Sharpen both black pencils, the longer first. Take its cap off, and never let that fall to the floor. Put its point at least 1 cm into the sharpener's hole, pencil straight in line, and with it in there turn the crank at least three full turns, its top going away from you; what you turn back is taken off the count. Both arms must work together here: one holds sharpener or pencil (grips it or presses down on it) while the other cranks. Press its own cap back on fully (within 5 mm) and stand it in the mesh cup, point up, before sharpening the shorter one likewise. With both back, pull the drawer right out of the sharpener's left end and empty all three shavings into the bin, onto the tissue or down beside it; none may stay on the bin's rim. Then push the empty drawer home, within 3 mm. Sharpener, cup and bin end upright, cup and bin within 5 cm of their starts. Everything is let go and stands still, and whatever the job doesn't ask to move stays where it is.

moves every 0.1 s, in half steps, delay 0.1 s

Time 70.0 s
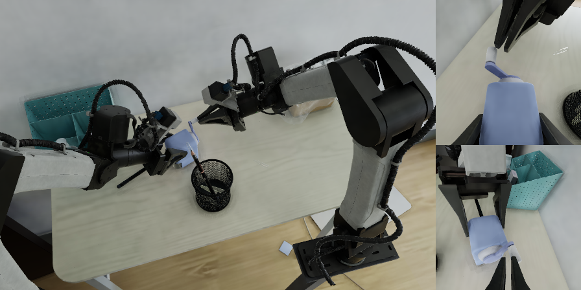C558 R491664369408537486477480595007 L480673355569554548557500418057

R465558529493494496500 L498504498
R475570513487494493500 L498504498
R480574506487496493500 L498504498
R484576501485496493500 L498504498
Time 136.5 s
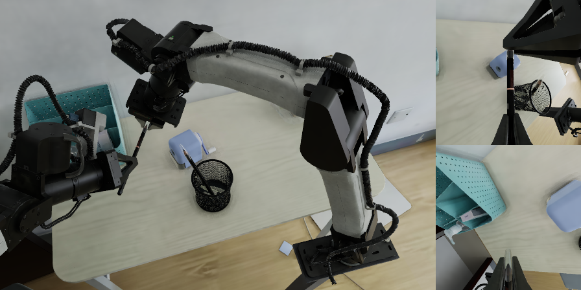C558 R466648352461592507590540482009 L462647329554559560581443483006

L500504498498500500495
L500504498498500500495
L500504498
L500504498
R501498504 L499506494
R502498509 L498506491
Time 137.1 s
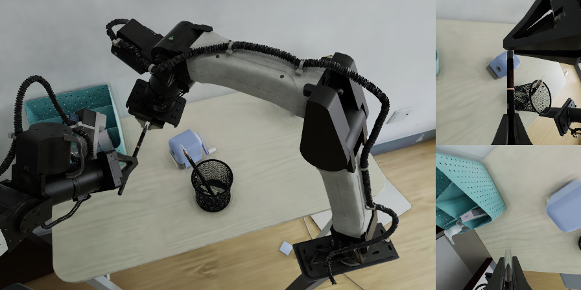C558 R466648352461592507590540482009 L462647329554559561581443483006

R506498520 L497506485
R506498530 L494506478
R507496536 L493504474
R510494547 L494502472
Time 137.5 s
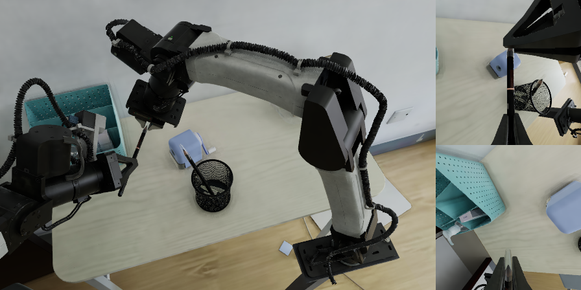C558 R466649353461592507590540482009 L462648329554558561580443484006

R510494547 L494502472
R509496543 L494504470
R507498534 L496504472
R509502526 L494500478
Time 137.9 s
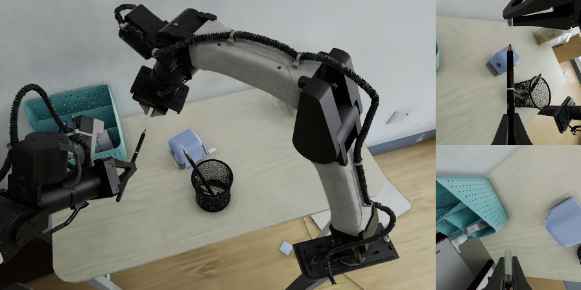C558 R466647361459591509589542481009 L462648326554558561580443483006

R511508515 L495496487
R511508506497496497500 L494496491
R510508502 L494496491
R508508502 L493496492
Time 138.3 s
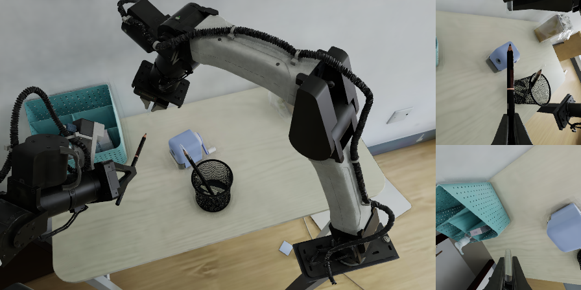C558 R466647363458591508589542482009 L462649325555559560580443483006

R510508502 L495494493
R509508504 L495494493
R508508502 L497496497
R506506501
